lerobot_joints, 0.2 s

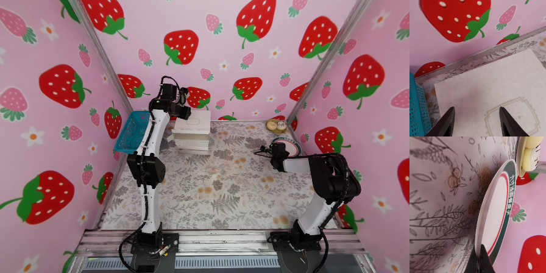R joints 3 109 48 16 37 -64, 428 -386 31, 59 -57 -57, 46 -34 82, 4. L joints -8 128 141 -58 12 12, 567 192 263, 65 -30 -70, -43 -91 -1, 54. Camera -51 89 798, 64 -1 -77, -1 -100 0
{"right_j1.pos": 2.8, "right_j2.pos": 109.1, "right_j3.pos": 48.1, "right_j4.pos": 16.0, "right_j5.pos": 36.6, "right_j6.pos": -63.6, "right_grip.pos": 4, "left_j1.pos": -8.5, "left_j2.pos": 128.5, "left_j3.pos": 141.0, "left_j4.pos": -57.8, "left_j5.pos": 11.8, "left_j6.pos": 12.5, "left_grip.pos": 56}

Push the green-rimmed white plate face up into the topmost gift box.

{"right_j1.pos": 5.1, "right_j2.pos": 101.0, "right_j3.pos": 50.8, "right_j4.pos": 7.7, "right_j5.pos": 38.0, "right_j6.pos": -61.5, "right_grip.pos": 0, "left_j1.pos": -8.5, "left_j2.pos": 128.5, "left_j3.pos": 141.0, "left_j4.pos": -57.8, "left_j5.pos": 11.8, "left_j6.pos": 12.5, "left_grip.pos": 57}
